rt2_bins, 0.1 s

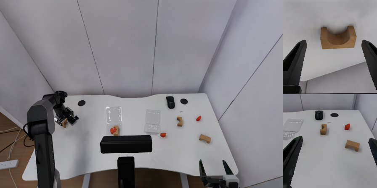R 130 -335 241, 100 -2 -9, -2 -100 -2, 92. L 448 454 64, 8 14 -99, -82 57 1, 76. Camera -46 -36 891, 66 0 -75, 0 -100 0

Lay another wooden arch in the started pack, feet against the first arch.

0 128 128 128 128 128 128 0 128 131 128 128 128 131 44
